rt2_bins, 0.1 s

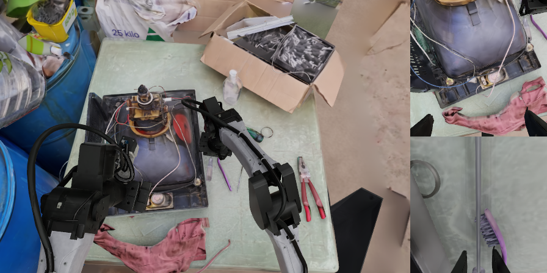R 456 2 17, 9 11 -99, -6 -99 -12, 23. L 259 203 248, 46 -9 -88, -23 -97 -2, 91. Camera 33 20 931, 47 1 -88, 4 -100 1

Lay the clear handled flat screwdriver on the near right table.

0 128 128 128 128 128 128 202 128 128 128 128 128 128 3
